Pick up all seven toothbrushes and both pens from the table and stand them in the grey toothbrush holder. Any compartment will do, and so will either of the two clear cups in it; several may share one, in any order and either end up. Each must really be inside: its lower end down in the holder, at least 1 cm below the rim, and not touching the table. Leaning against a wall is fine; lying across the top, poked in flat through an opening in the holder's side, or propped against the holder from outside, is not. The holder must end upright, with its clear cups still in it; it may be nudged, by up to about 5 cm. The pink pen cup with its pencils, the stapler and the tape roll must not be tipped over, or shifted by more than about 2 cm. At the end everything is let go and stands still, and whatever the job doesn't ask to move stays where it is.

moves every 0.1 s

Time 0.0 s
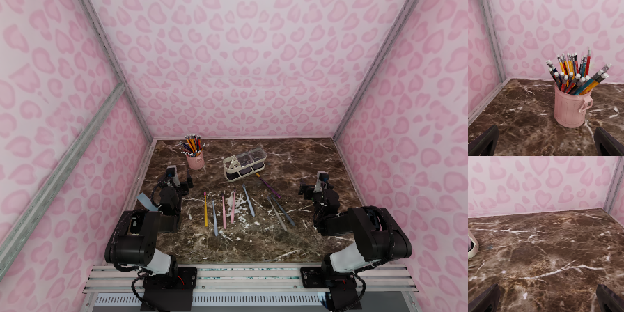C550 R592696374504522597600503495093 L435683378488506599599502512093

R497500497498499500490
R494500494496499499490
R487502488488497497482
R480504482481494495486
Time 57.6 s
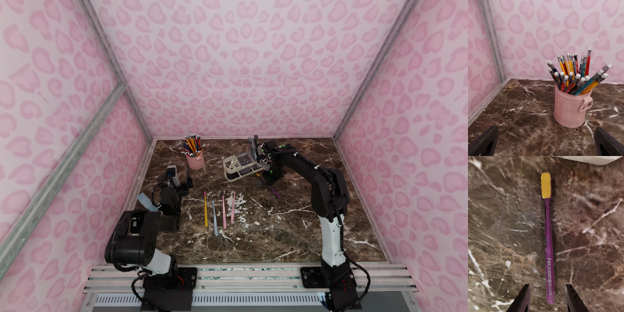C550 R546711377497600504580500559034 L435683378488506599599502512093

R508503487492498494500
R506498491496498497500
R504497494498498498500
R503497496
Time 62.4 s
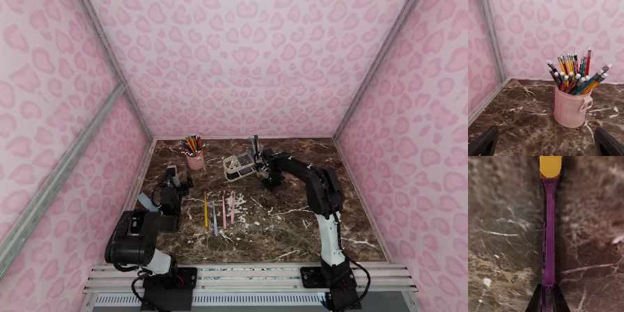C550 R548723373501600499577500564010 L435683378488506599599502512093

R527490470
R529491470
R526493476
R518495488503501502491
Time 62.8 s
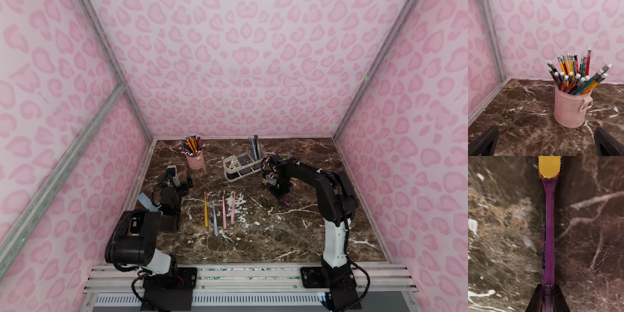C550 R556721362503600495578501563010 L435683378488506599599502512093

R512496495504500502491
R506496502504500502491
R504496502504500502491
R503495503503501501522
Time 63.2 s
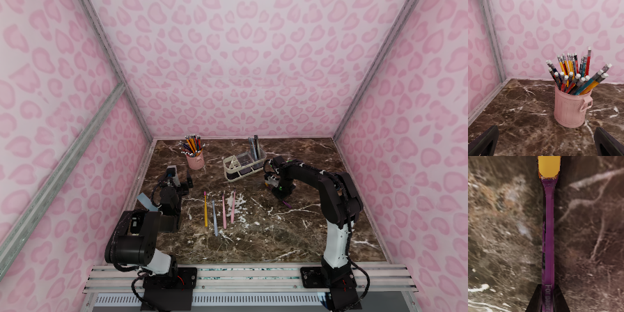C550 R558722361502600496577501564012 L435683378488506599599502512093

R503494502503501501523
R503494502503501501518
R503494502503501501500
R503494502503501501500
R503494502503501501500
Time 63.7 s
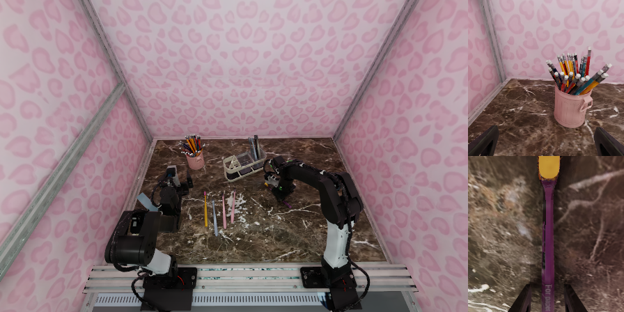C550 R558722361502600497577501564032 L435683378488506599599502512093

R500494506502501501500
R496494510
R487496521
R479498529
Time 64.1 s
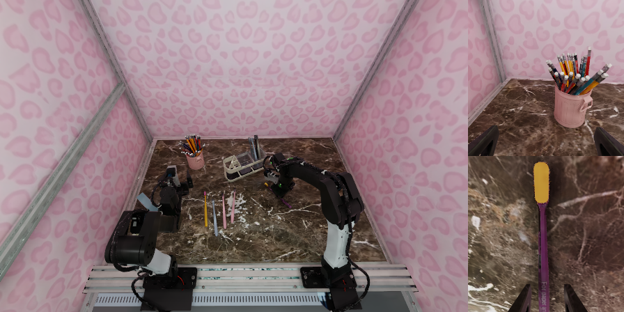C550 R556718367500600501577499563032 L435683378488506599599502512093

R483504522
R483512514496501499500
R483515511494501498500
R485519511495502499500
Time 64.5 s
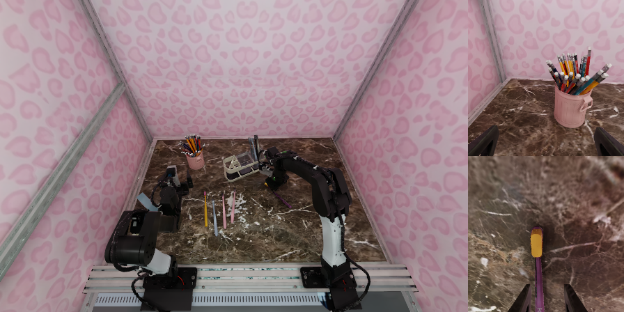C550 R550719375500600502577499564032 L435683378488506599599502512093

R489524507496502499500
R496523497496502498500
R496520498497502499500
R496516498
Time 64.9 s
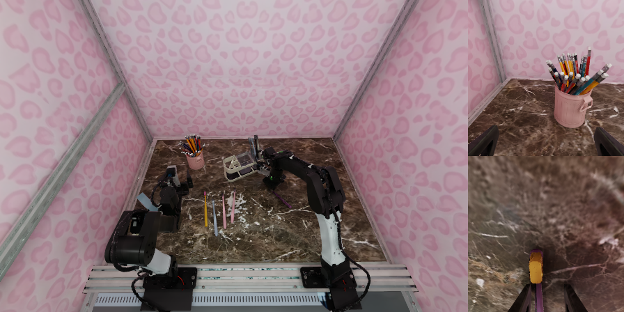C550 R549722376500600501577499563032 L435683378488506599599502512093

R497515497
R498514497497501499468
R498514496497501499468
R498514495497501499488
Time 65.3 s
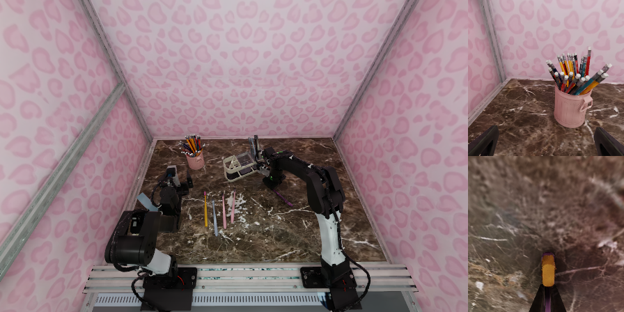C550 R548722377500600502578499563006 L435683378488506599599502512093

R498514495497501499495
R498514495497501499495
R498514495497501499495
R498507495497501499495
R499500494497501499495
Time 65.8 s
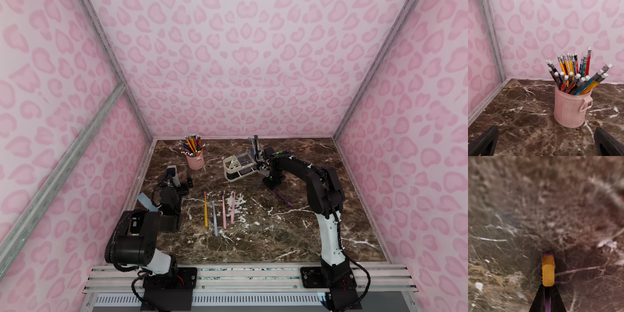C550 R548722377501600502578498563006 L435683378488506599599502512093

R500483494500501502495
R501465494503502504495
R500448496509502508495
R499434500516504512495
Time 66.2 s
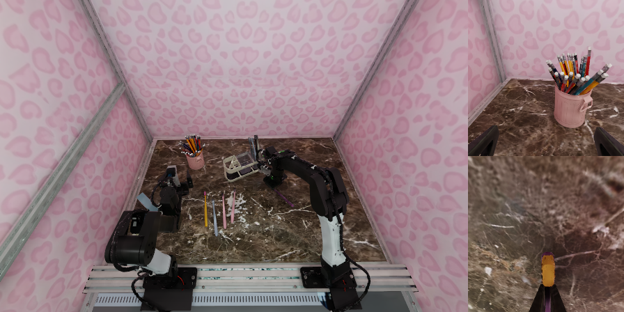C550 R549716375499600505578498562006 L435683378488506599599502512093

R497431506520504515495
R496436511522505516495
R495444515522505516495
R495447517522505516495
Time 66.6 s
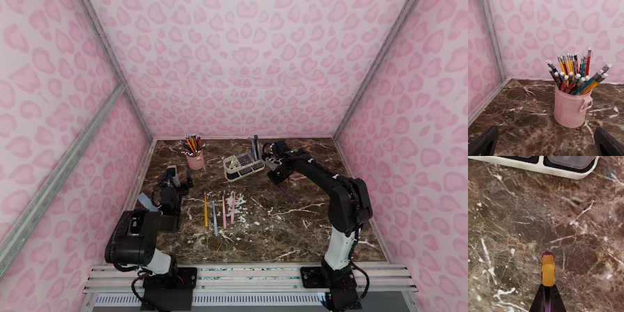C550 R548699375487596525581496559006 L435683378488506599599502512093

R495446521523505517495
R494442524525505518495
R493442527525505518495
R493442529525505518495
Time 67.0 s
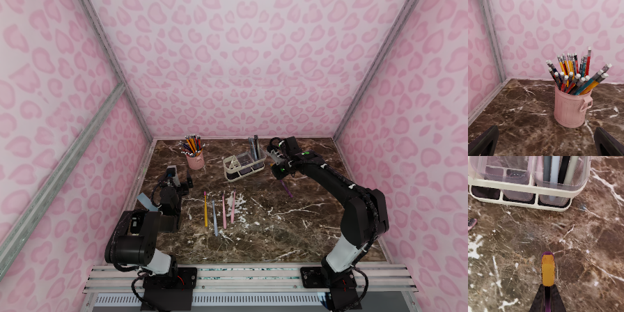C550 R547686380476587544584495554006 L435683378488506599599502512093

R492443532525505517495
R493444533525505517495
R492443535526504517495
R493442536526504518495
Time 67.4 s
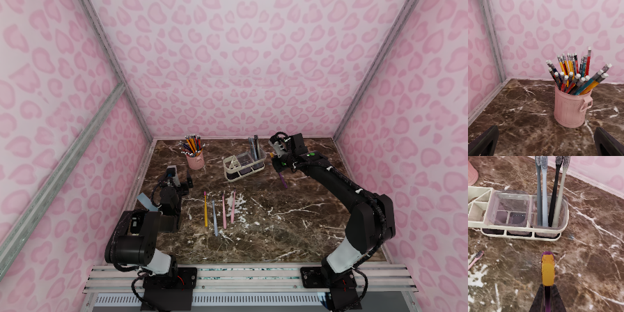C550 R545676388469574560587496550006 L435683378488506599599502512093

R493441537527504518495
R493440537527504518495
R493438534526504517495
R493437532525503516495
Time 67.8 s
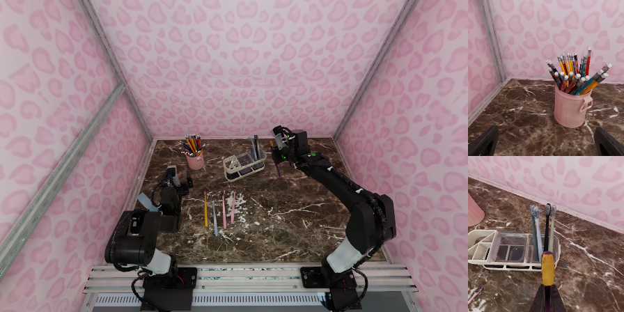C550 R543666397463557574589498546006 L435683378488506599599502512093

R495444526520503513495
R496451521517502510495
R498460516513501507495
R499468513510501506495
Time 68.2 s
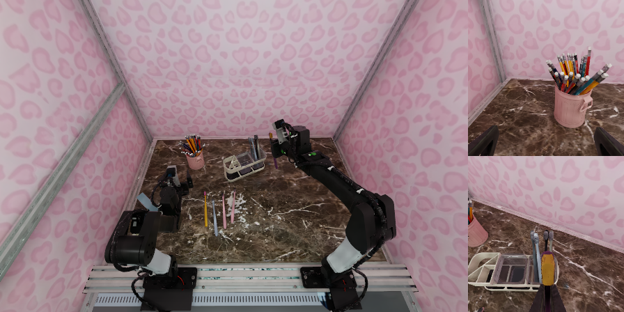C550 R542658401461547580590499544006 L435683378488506599599502512093

R500474510508501505495
R500477509507501504495
R500477509507500504495
R501477509507500504495
R501477509507500504495
R501477509507500504495
R501477508507501504495
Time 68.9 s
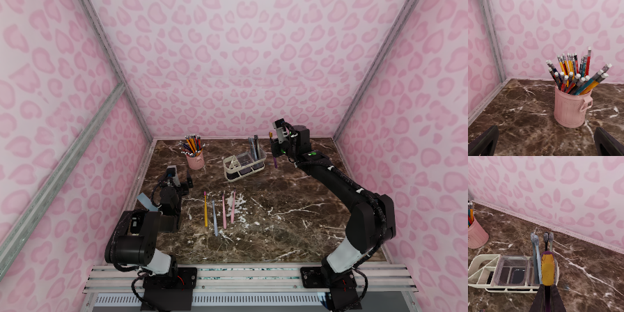C550 R542658401461546580590500544006 L435683378488506599599502512093

R500477508507501503495
R500479507507500503495
R500483506506500502495
R501485505505500502495
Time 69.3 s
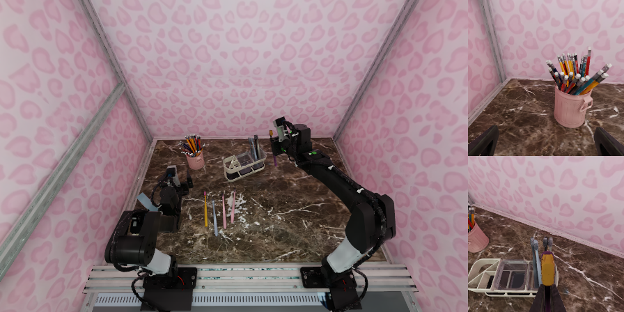C550 R542656402461544581590500544006 L435683378488506599599502512093

R501485505505500502495
R501486505505500502495
R500486505505500502495
R500486505505500502495
R500486505504500502495
R500487504504500502495
R500487504504500502495
R500487504504500502495
R501487504504500502495
R500487504504500502495
R500487504504500502495
R501487504504500502495
R498486510507500504495
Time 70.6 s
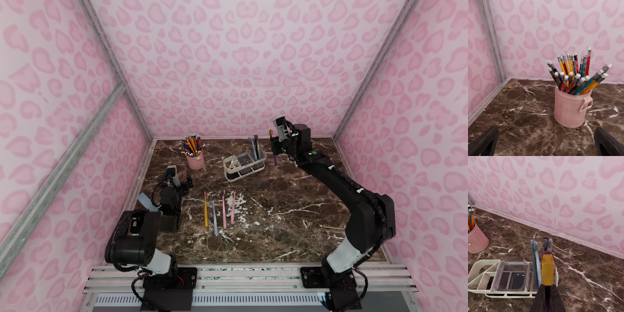C550 R542656402461543581590500544006 L435683378488506599599502512093

R495485516510500506495
R488482530517501511495
R483479542523501514495
R479479548522501514495
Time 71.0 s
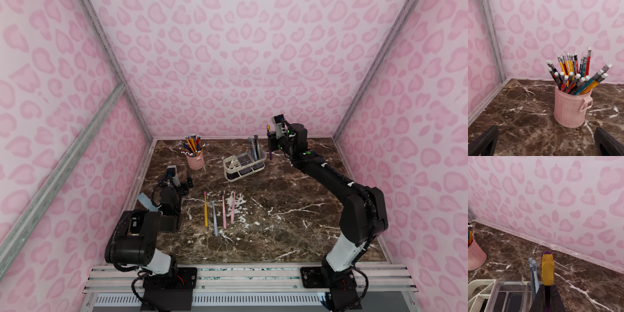C550 R539656411459531586590501543006 L435683378488506599599502512093

R479477548520501513495
R483479538517500510495
R486482527515500508495
R492503511511500505495
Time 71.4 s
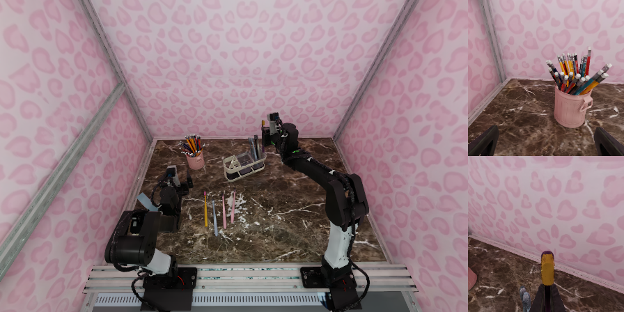C550 R534659423458520589591503542006 L435683378488506599599502512093

R495522502508500504495
R497537494506500503495 L503501498498500500491
R498545492505500503495 L506502496496500499491
R498536492506500503495 L513505492488500498482
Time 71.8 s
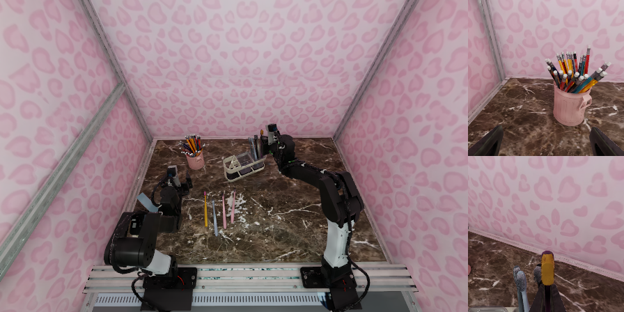C550 R535675421458520588591504542006 L437683377488508599599503512081

R499524493507500503495 L518507488482500497486
R499506495508500503495 L520513486474499496485
R499499496508499503495 L518522486467498496491
R498495498506499502495 L517534483460497496488
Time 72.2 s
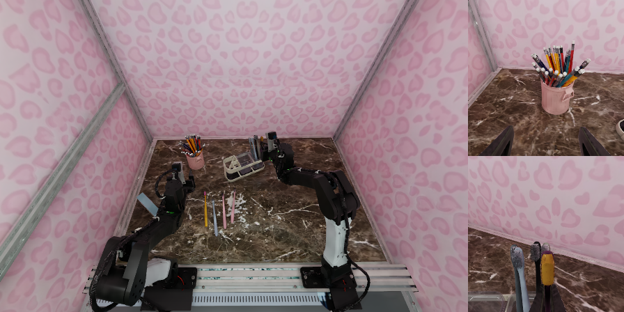C550 R535681419458517589590504542006 L445680375491524597600500509061

R498495499505500502495 L516542479456497497492
R498495499504500502520 L515544474454496497489
R498496499503500501520 L515542471454496497493
R500497494503500501516 L515542469454496497489
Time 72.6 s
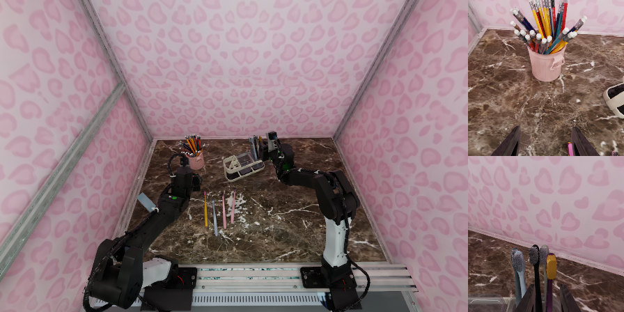C550 R535680419457515589590503543024 L452686372493558581600500509047

R503497490 L514543467454497497493
R510494476501501500500 L515542465454497497490
R517483466501501500500 L516538465455498496494
R526469455500503500500 L517535465456498496495
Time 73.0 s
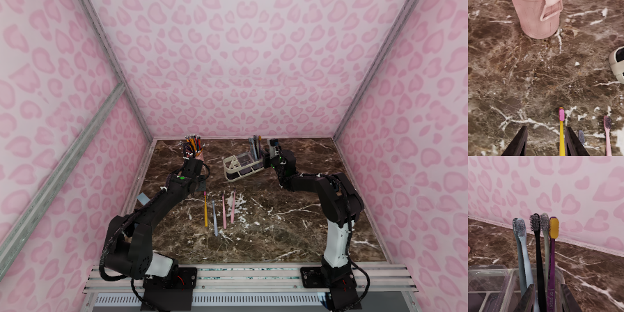C550 R538686411458521588590504542025 L457695368494585552599501510036

R533459451500506499500 L516533465457498495500
R540465447496508497500 L515532465457498495500
R545478445492510496500 L514530465458499495500
R550491444488511494517 L511530467459499496500
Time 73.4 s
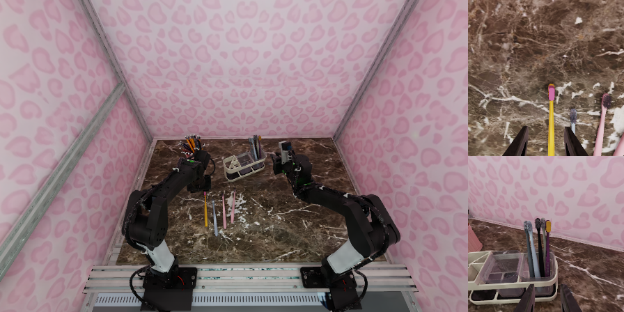C550 R548673393463524590593503538029 L463705364498598517599500510035

R552500443485511493517 L508529468460499496500
R552505444484511493525 L504524471467498497500
R551508444483511493517 L500518473473498498500
R547512446483510493531 L498508475481499499500
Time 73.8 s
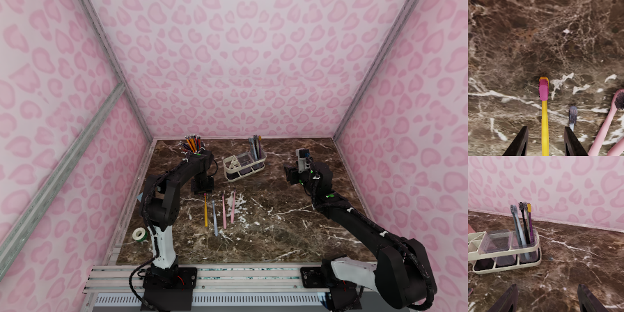C550 R563669376473535590596503528063 L465713361501600492599500511035

R544515448484508493523 L498501481487499499500
R534518459486506493524 L498498484491500500500
R524519469488504494513 L497499486492500500500
R512518481491501495506 L497499488493500500500
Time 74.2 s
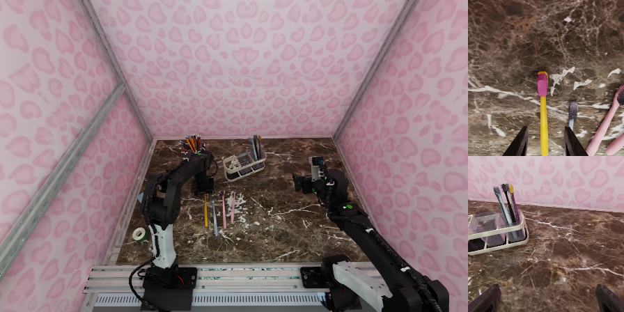C550 R573670365481545587598501520092 L466713360502599488599499512035

R506514489494500497500 L496499488493500501500
R504508493497500498500 L496499488493500501500
R503503496 L496499488493500501500
R503500497 L496499488493500501500
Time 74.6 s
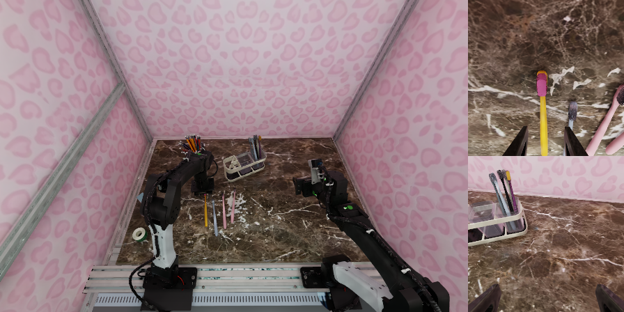C550 R574673363482549585598501520092 L466713359502599488599499511035

R503499497 L496499488493500501500
R503499498 L496499488493500501500
R503498498 L496500490494500501500
R503498498 L497501492495500501500
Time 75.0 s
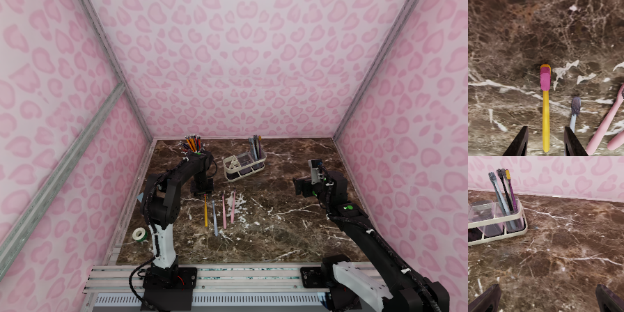C550 R574674363482550585598501520092 L465713358502599485599500512035

R503498498 L498501494496500500500
R502498498 L499500496
R502498498 L500500498
R502499498 L500500498
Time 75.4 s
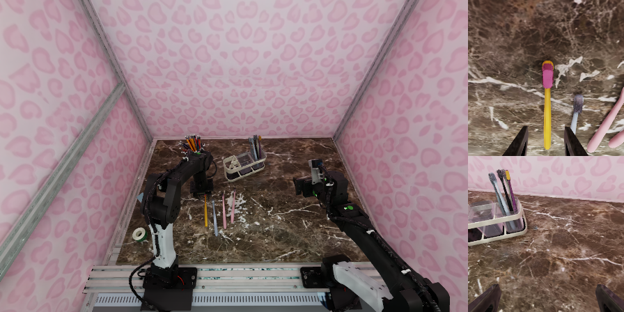C550 R574673363482549585598501520092 L465712357502599483599500512035

R502499498 L500501498
R502499498 L500501497
R502499499 L500501498
R501499499 L500501498
R501499499 L499501498
R501499499 L499501498
R501499499 L499501498
R501499499 L500501498
R501499499 L500501498
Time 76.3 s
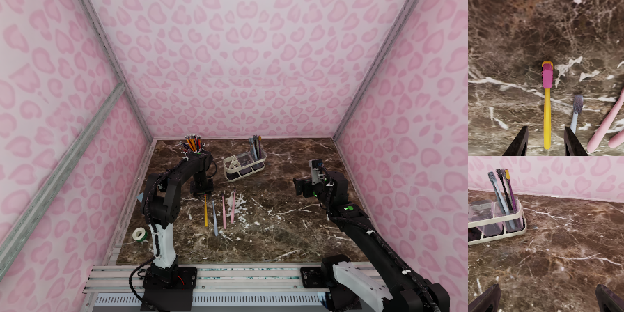C550 R574674363482549585598500520092 L465713357502598483599500512035

R501498499 L500501498
L500501498
hold
hold
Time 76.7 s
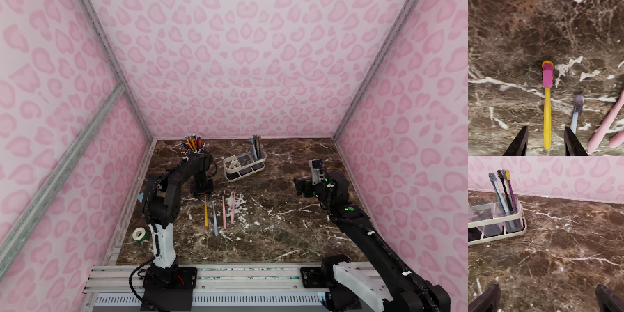C550 R575673363482549586598500520092 L465713357502598482599500512035

hold
L500503498
L501506497
L501507497
L502510497
L502512496
L502512496
L502512496
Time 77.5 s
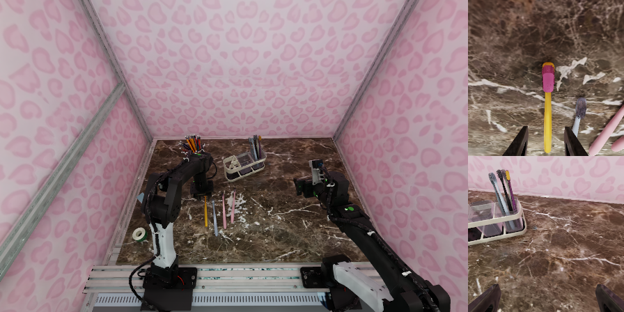C550 R575673363482549586598500520092 L465715356502598482599500512035

L503512497
L503512497
L502513497
L502513498
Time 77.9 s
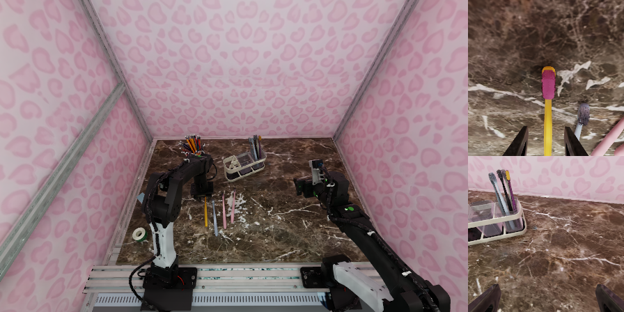C550 R575673363482549586598500520092 L465717356502598482599500512035

L503512498
L503512498
L502513498
L502512497
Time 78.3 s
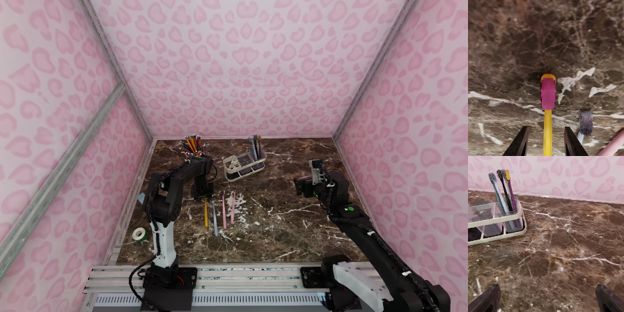C550 R575673363482549586598500520092 L465719356502598482599500512035

L502513497
L502513498
L502512498
L503513498
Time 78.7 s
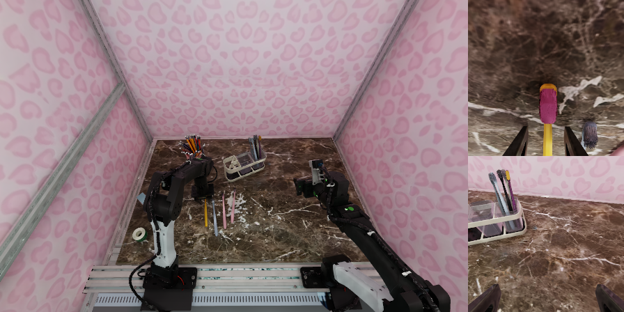C550 R575673363482549586598500520092 L465722356502598482599500512035

L502513497
L502513497
L500500500
hold
L500499500
hold
L501499500500500500466
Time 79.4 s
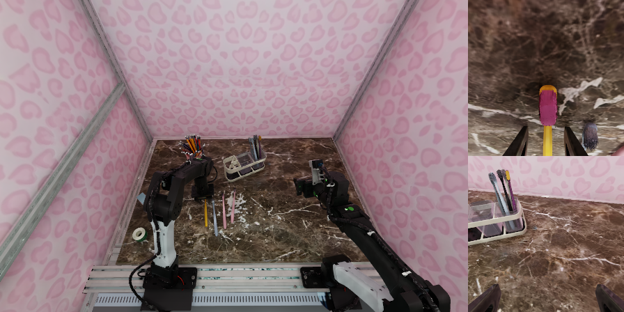C550 R575673363482549586598500520092 L465722356502598482599500512025

L501499500500500500466
L502499500500500500486
L502500500500500500494
L502500500500500500494
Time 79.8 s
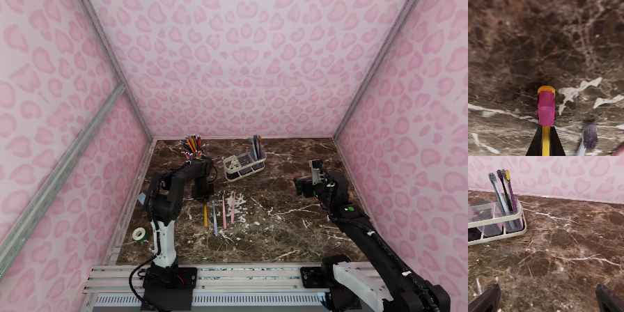C550 R575673363482549586598500520092 L465722356502598482599500512007

L502500499500500500494
L502493500
L502487500501500500494
L504472502505501501494
L506459503509501501494
L509447508516500502494
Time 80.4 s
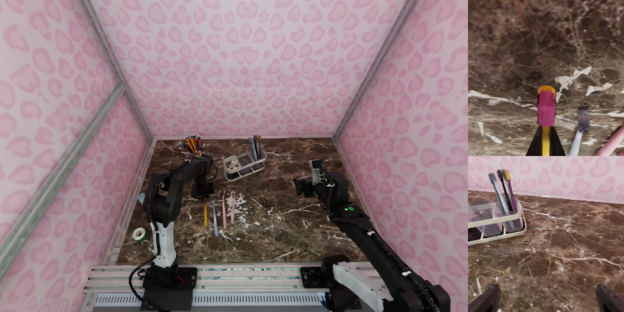C550 R575673363482549586598500520092 L466717357502599484599499511007

L513440512522500502494
L517441516524500503494
L518446518525499504494
L521450522526498504494
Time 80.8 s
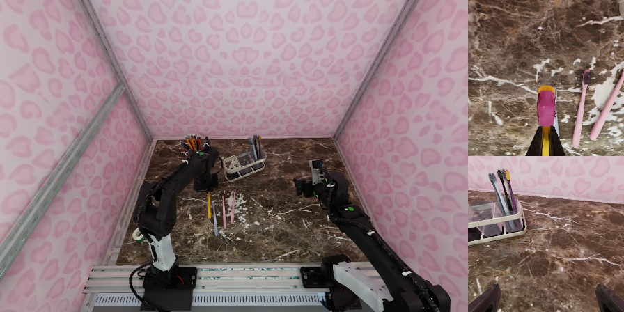C550 R575673363482549586598500520092 L472700360501600505600499508007

L522451525527498504494
L525450530529497503494
L526448535531497503494
L528448537532497502494
